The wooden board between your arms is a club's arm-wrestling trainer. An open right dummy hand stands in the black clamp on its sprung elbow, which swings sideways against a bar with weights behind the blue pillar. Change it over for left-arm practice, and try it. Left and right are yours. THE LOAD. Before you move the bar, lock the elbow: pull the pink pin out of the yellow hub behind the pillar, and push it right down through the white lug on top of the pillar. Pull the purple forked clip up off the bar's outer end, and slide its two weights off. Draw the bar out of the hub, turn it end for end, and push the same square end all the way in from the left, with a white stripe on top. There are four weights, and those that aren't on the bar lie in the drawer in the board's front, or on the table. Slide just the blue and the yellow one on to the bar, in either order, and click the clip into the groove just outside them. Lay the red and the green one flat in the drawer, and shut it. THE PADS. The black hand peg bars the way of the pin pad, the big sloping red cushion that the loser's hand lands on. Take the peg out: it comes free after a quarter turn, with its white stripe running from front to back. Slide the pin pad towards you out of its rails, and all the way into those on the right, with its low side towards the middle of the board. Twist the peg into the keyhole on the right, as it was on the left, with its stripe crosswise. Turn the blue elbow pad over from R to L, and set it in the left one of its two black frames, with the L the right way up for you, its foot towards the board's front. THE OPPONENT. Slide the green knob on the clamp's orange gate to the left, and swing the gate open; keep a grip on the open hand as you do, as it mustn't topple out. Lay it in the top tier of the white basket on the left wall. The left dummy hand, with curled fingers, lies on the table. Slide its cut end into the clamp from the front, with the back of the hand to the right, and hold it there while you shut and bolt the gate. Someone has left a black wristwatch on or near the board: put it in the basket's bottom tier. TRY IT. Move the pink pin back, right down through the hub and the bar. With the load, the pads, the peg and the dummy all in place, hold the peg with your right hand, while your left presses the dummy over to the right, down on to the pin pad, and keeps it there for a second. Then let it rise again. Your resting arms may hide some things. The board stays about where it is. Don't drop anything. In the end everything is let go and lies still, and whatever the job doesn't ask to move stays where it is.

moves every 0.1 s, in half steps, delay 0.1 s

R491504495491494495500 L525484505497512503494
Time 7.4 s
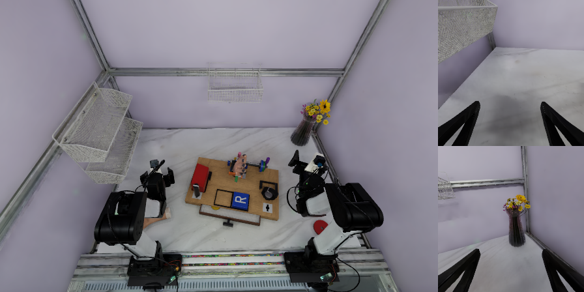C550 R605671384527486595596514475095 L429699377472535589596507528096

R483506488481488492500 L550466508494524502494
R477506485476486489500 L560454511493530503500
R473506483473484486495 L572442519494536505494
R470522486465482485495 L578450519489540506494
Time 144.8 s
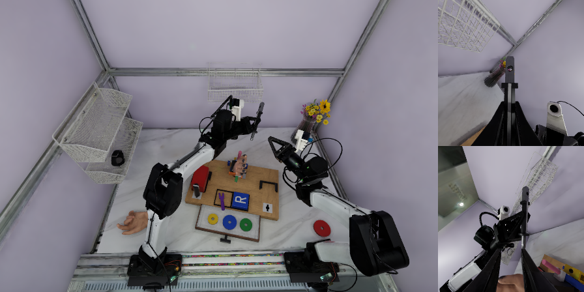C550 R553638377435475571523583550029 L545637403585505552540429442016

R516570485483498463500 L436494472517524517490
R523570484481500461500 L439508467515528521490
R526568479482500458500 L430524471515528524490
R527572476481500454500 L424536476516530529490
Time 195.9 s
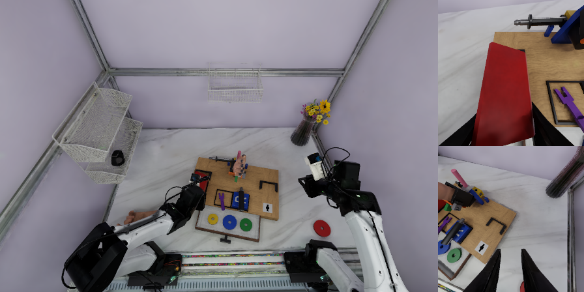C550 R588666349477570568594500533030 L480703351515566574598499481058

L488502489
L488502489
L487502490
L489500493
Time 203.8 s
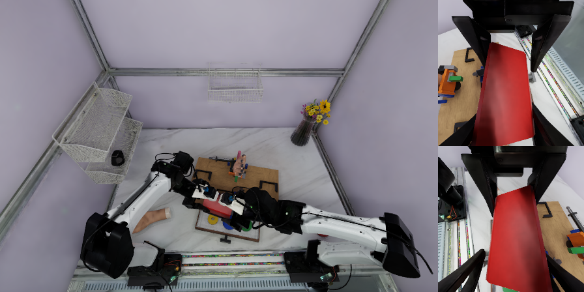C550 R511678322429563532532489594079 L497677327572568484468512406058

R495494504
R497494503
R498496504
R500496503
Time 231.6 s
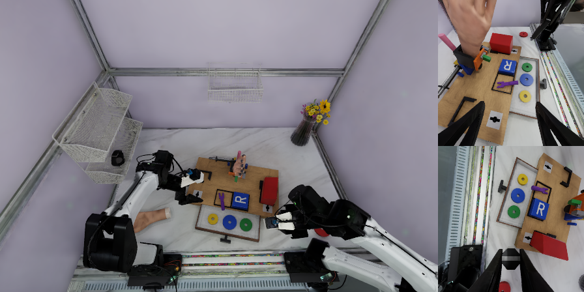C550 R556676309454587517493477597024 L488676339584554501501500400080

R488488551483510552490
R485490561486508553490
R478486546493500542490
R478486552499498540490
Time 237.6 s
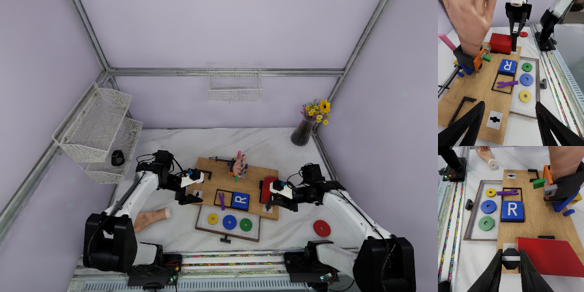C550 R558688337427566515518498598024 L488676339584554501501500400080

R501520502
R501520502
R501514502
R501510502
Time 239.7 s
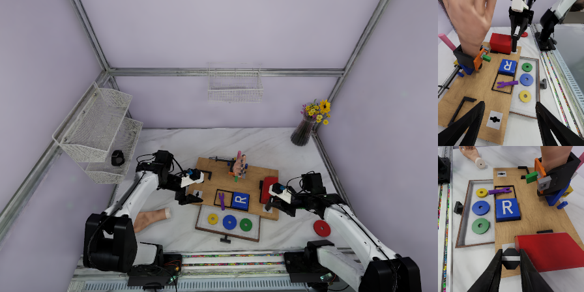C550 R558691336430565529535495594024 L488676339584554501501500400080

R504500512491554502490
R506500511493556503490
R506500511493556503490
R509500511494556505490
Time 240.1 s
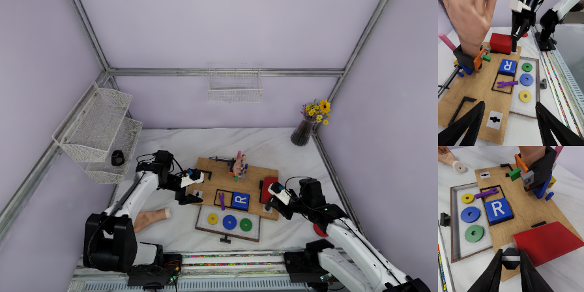C550 R558691337439566544556495583024 L488676339584554501501500400080

R507496512495556504490
R509494511497556505490
R509496511498556507490
R510496510498556507490
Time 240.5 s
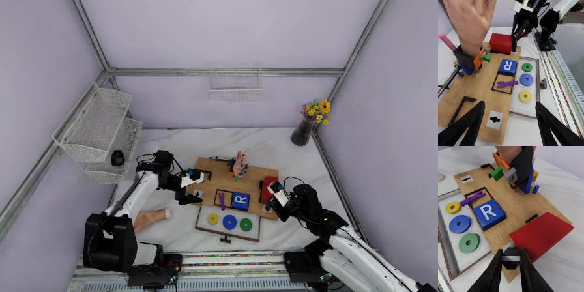C550 R558691337452566557574496567024 L488676339584554501501500400080

R510496510498556507490
R510496510498558507490
R512496508498558507490
R512496508498558507490
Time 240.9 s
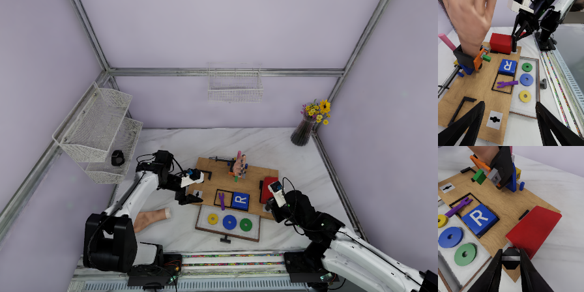C550 R559691337466566567587496548024 L488676339584554501501500400080

R511496507498558507490
R512496506498558507490
R512496506499558508490
R514498504499556508490
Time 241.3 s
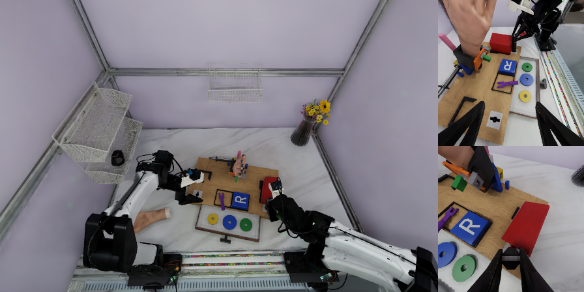C550 R559691338484566573597496525024 L488676339584554501501500400080

R513498503501556507490
R513498503501556507490
R513498500501556507490
R512498498501554507490
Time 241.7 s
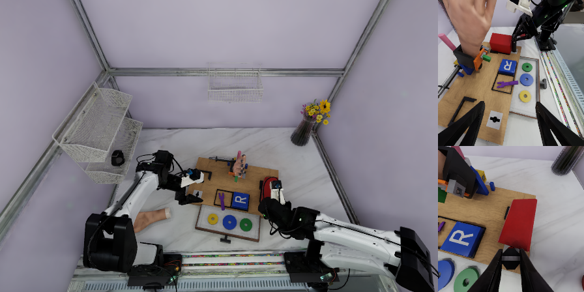C550 R559691338502566575600496501024 L488676339584554501501500400080

R510500497501540507490
R509498498501526507490
R509502498499514506490
R506504498498508504490
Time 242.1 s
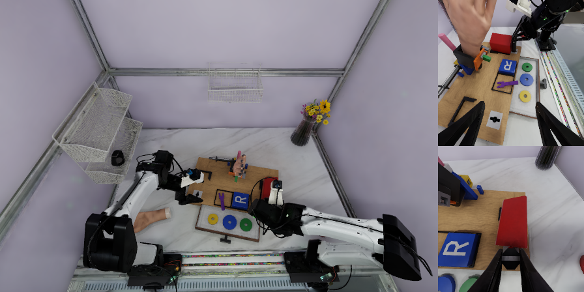C550 R560691338514566574599497484024 L488676339584554501501500400080

R503504497498506501490
R503504497
R503504497
R503502497
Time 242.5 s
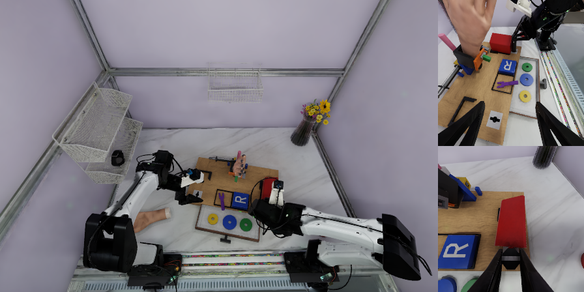C550 R560691338515565574598499481024 L488676339584554501501500400080

R500504497
R500504497
R502502499
R503502497
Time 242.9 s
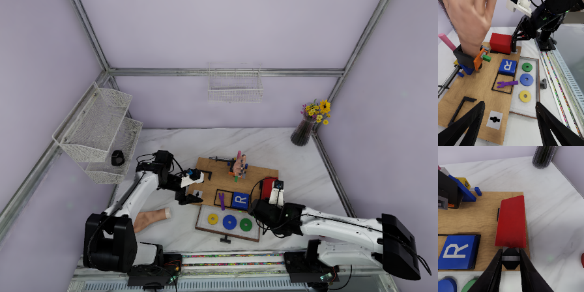C550 R560691338515565574598499481024 L488676339584554501501500400080

R503504497
R502504499
R502502499496500498519 L505512491497484503500
R503502497496500498519 L510524484495470507500
R497482474496498498516 L511530478495458509500
R494452458 L514522489496454508500
R493442457 L509516508499458506500
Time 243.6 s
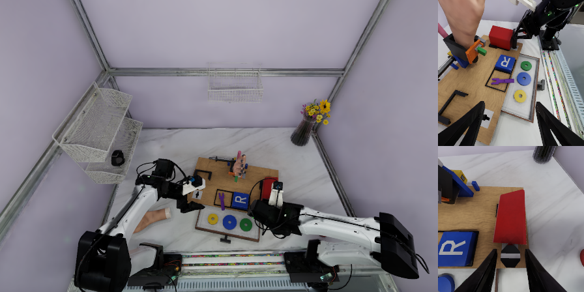C550 R560693337516568571598498481041 L488680334582556506510496401080

R517426486507496502500 L507518515498458504494
R547420511507492499500 L506518513498458507494
R559408525507484499500 L506518508498460507500
R559410532506474498500 L506516508499458506500
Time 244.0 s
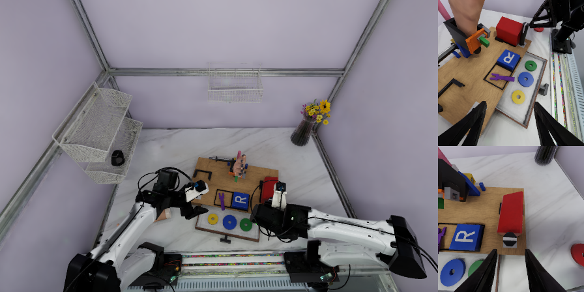C550 R561685332511569571599500485041 L490685331577561520529494405075

R553418537504464492500 L503516510501456504500
R551426541502458490500 L502518509501456504500
R525440531504460492500 L500508516503464503500
R519442533506454495500 L501508517504462505500
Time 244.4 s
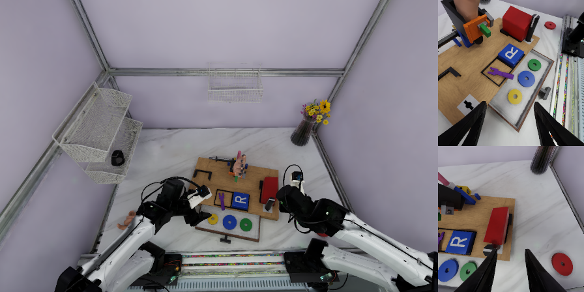C550 R574675337506571570600500491041 L492689328571564529543493410075

R522440539507448497500 L501510514504460505500
R535438549509450498500 L503514507504458505500
R533438553513440500500 L499514508503454503494
R526444554517430502500 L499512511504450502494
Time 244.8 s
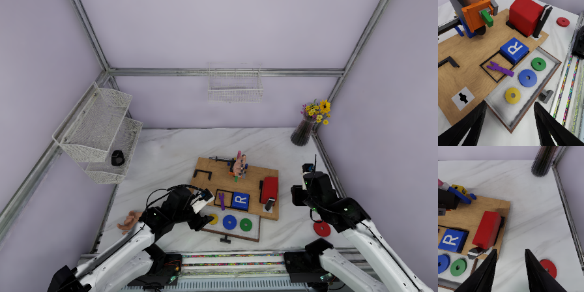C550 R584672342498574567600500502041 L493693325563568536555493416073

R519452552517432499500 L499512514504450502500
R493456539520440499500 L500514513505444503500
R472452526523452497500 L499516511505438503500
R471452516525466495500 L499518508505436503495
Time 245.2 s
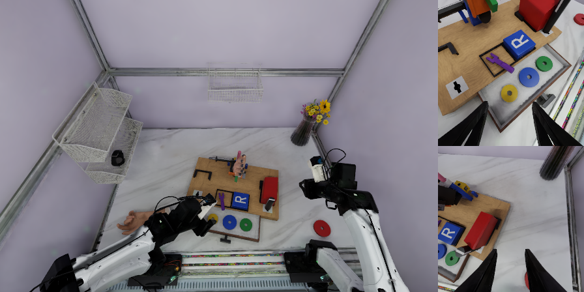C550 R591672347483577562598505521041 L495697322554572544567495426069

R483450514525480495500 L494516512506436501495
R491452515522488495500 L492508519509442498500
R496454514522492495500 L492494525511454494500
R499462514517494496500 L496486524512460493500
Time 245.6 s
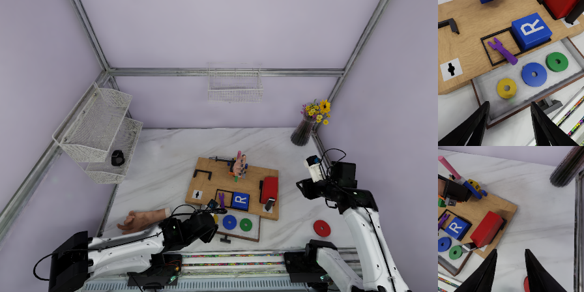C550 R589670348477574563595504530041 L495703319538577551581499442065

R499476508512496498500 L501484517511466494500
R502492506 L506488511509468495500
R501500502 L506488511509468495500
L503488510509468495500
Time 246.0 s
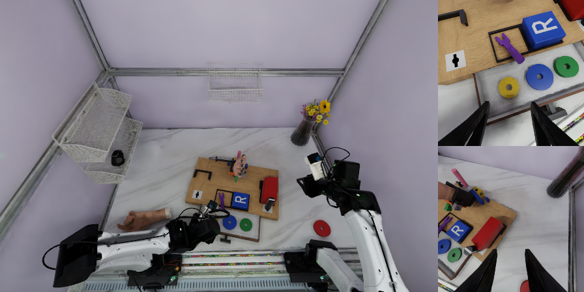C550 R588666349476570567594500534041 L495705319530577556588500453065

L502486512509474495500
R503504500 L500482516511480494500
L501480517512486496500
L503478516512490496500
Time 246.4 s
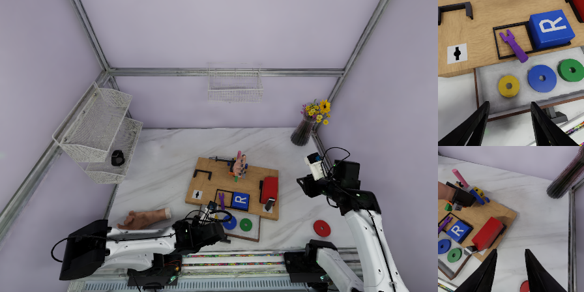C550 R588666349476570567594500534041 L496706318525578557592500460065

L503480516510492497500
L504478515510492497500
L504482512510494497500
L501490507507496499500
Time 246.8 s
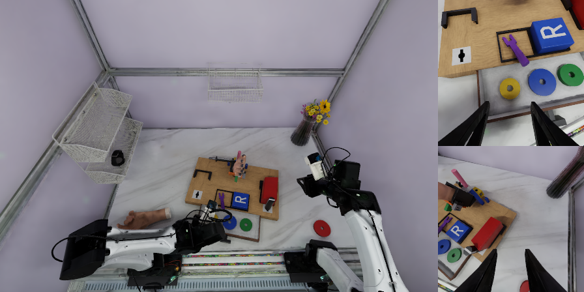C550 R588666349476570567594500534041 L496705319524576560593499463065

L498496504
hold
hold
hold
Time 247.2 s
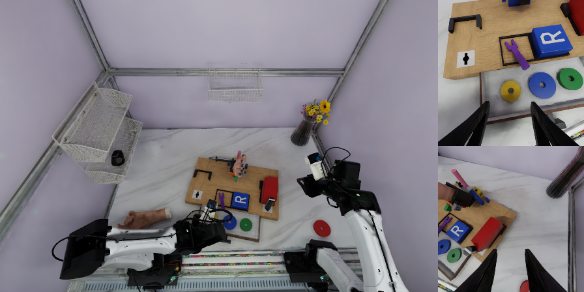C550 R588666349476570567594500533041 L496703320523574563594500465065

hold
L506518511499502498494
L509532521499502498494
L513540526
L510534515
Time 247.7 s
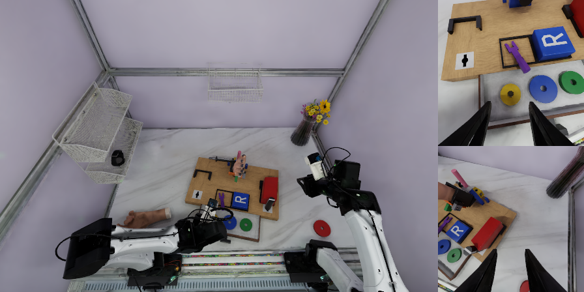C550 R588666349476570567594500534041 L497704322523574564594500466059

L512530508497508497500
L512528506498508494500
L508534504497506497500
L507532502496506498500
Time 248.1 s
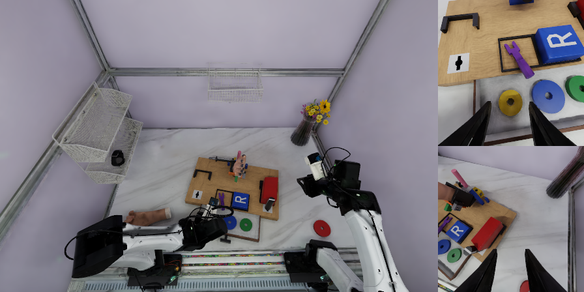C550 R588666349476570567594500534041 L498709325523573564594500466059

L506528501496506498500
L504526499496506498500
L502530499496506498500
L500530497497506500500
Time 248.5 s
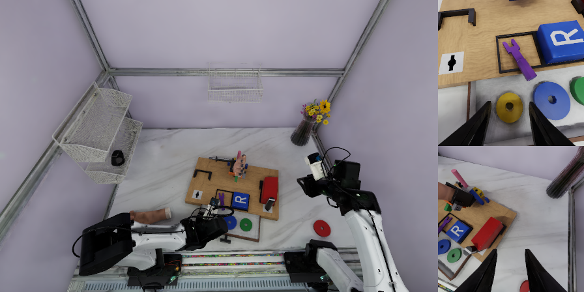C550 R588666349476570567594500534041 L498711326523573564594500466059

L499524496497506500500
L501518494496506498500
L499512496496506498500
L498514494496506501500
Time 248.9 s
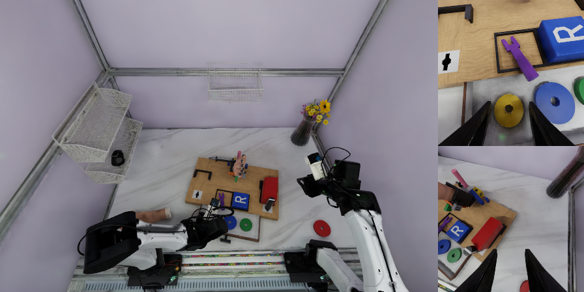C550 R588666349476570567594500534041 L499713327523573564594500466059

L495516494496506501500
L497516493496506501500
L495514494496506501500
L499506496
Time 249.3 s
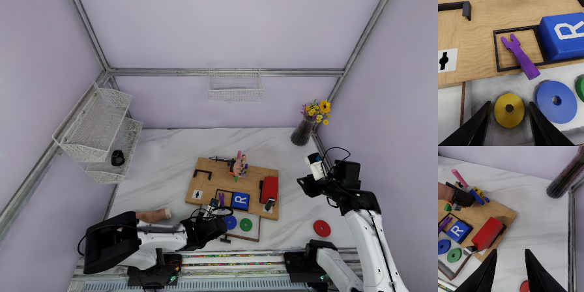C550 R588666349476570567594500534041 L498714326524573563594500465059

hold
hold
hold
hold
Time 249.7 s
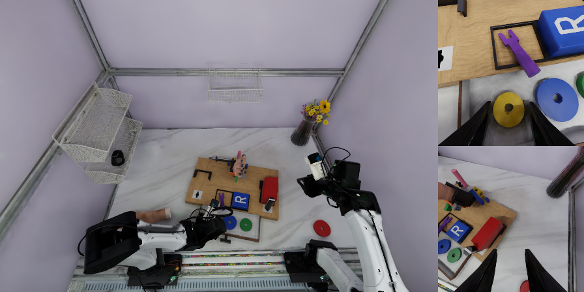C550 R588666349476570567594500534041 L498715326525574562593499463059

L498498501500498500494
L498498501500498500494
L500498500500498500488
L500498500500498500488
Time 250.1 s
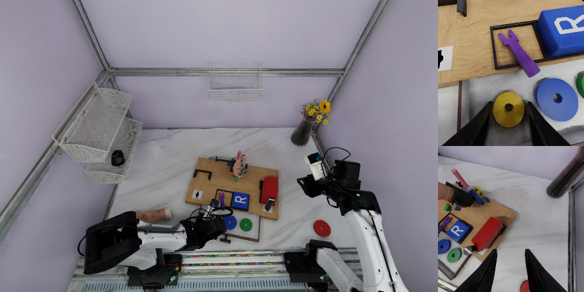C550 R588666349476570567594500534041 L499715326525574562593499463052

L498498501500498500488
L500498500500498500488
L500498500500498500494
L500498500500500500494
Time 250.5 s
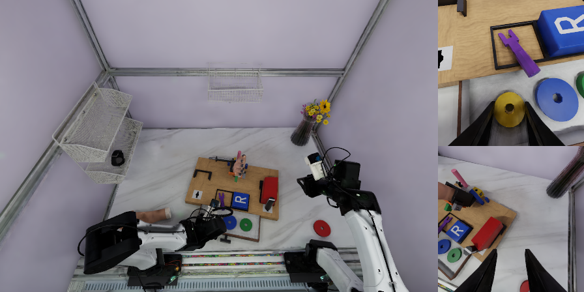C550 R588666349476570567594500534041 L498715326525574562593499463046

L500498500500500500494
L500498500500500500504
hold
hold
L496468498499498498500
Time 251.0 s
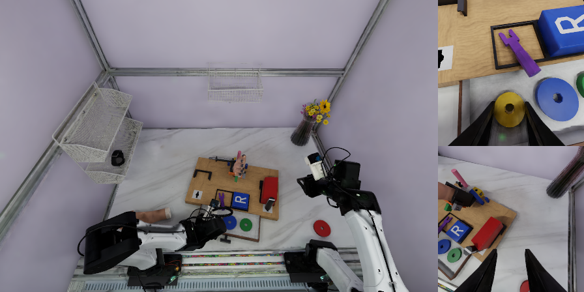C550 R588666349476570567594500534041 L498715326525574562593499463046

L493436495495496497500
L481422487486488489500
L471424480474482480500
L458450480464476481500
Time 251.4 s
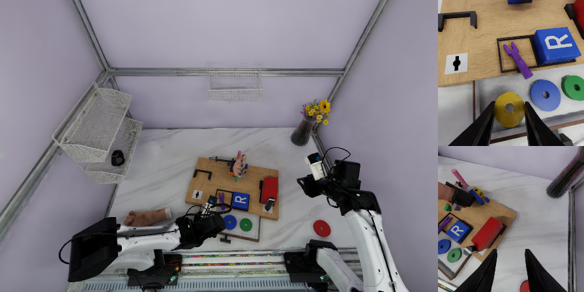C550 R588666349476570567594500534041 L498707325526575561594496465046

L455470480456474484500
L470478488454474481500
L483476495454476475500
L492474506458476470500
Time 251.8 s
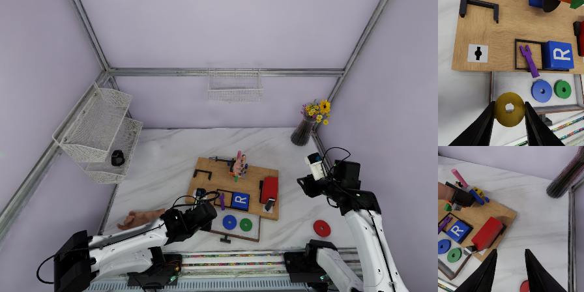C550 R588666349476570567594500534041 L490699325525583550597480485046

L502472512459478466500
L509470521461478465500
L514472530463480463500
L519474539463480461500
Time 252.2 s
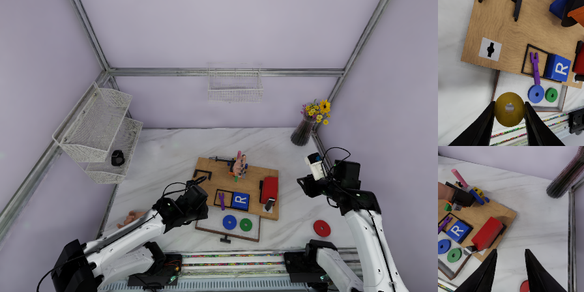C550 R588666349476570567594500534041 L486695328528587540595468504046

L519476546464480459500
L524476555466480458500
L525474562469480456500
L525476569471480454500
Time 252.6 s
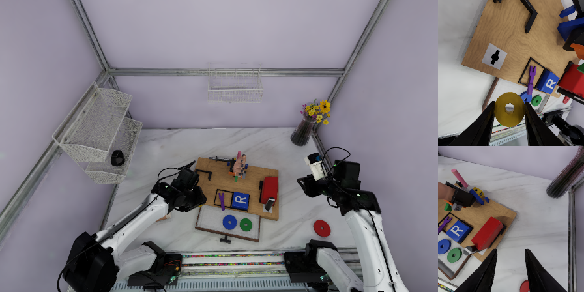C550 R588666349476570567594500534041 L485693337536589527585456530046

L523476576472480453500
L524478584472480453500
L525478588475480453500
L526478564484488461500
